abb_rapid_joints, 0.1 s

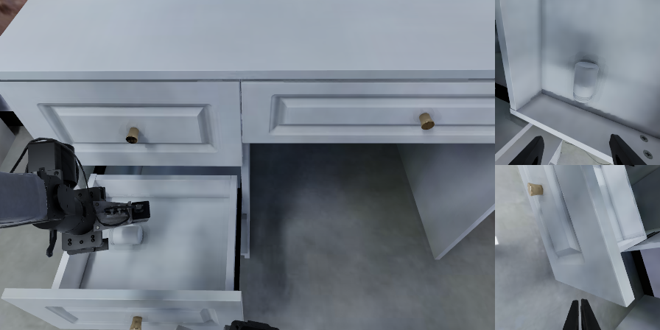R joints 72 92 24 16 28 -15, 162 44 -253, 60 37 -71, 80 -32 51, 4. L joints 12 109 50 -10 4 92, 362 304 -287, 36 2 -93, -92 -16 -36, 65. Camera 48 14 321, 60 1 -80, 1 -100 0
T_ROB_R: MoveAbsJ [72.4,92.1,23.9,16.0,27.8,-15.3], vmax, fine, tool0;
T_ROB_R: g_MoveTo 4.2;
T_ROB_L: MoveAbsJ [12.2,108.6,50.2,-9.8,4.1,91.6], vmax, fine, tool0;
T_ROB_L: g_MoveTo 64.8;

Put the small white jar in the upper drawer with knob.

T_ROB_R: MoveAbsJ [73.7,98.6,24.1,26.1,30.6,-18.7], vmax, fine, tool0;
T_ROB_R: g_MoveTo 3.2;
T_ROB_L: MoveAbsJ [11.4,113.2,50.4,-5.7,3.4,96.8], vmax, fine, tool0;
T_ROB_L: g_MoveTo 64.1;
